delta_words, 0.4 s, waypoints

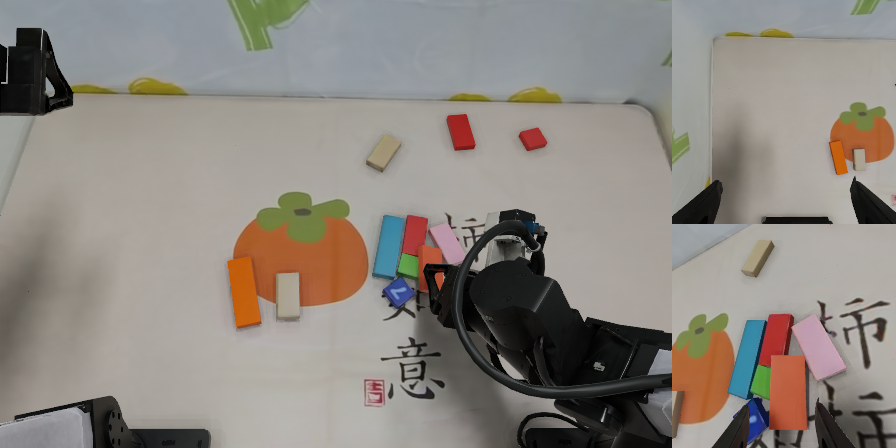R 151 570 219, -30 64 71, 90 43 -1, 45. L -274 309 277, 3 90 43, 100 -2 -2, 92. Camera 619, 1 89 45, 100 -2 0

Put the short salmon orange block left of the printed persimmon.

R left 9 down 26 away 7 tipright 1 open 1 L right 0
